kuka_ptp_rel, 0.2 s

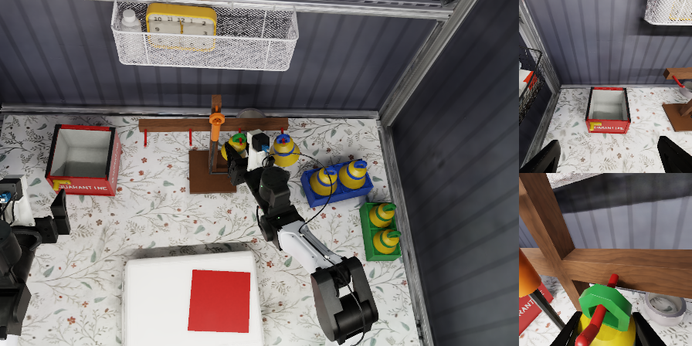R joints 19 111 68 37 -4 10, 538 -97 213, 91 40 -12, 38 -91 -19, 47. L joints -1 60 63 -24 -1 1, 357 305 337, 93 0 -36, 0 -100 0, 92. Camera 2 -2 1205, 42 -13 -90, -6 -99 12

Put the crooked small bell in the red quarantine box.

R: PTP_REL {A1 0.06, A2 -0.02, A3 -0.06, A4 -0.10, A5 0.09, A6 0.00}
R: GRIP(0.5)
L: GRIP(92.0)
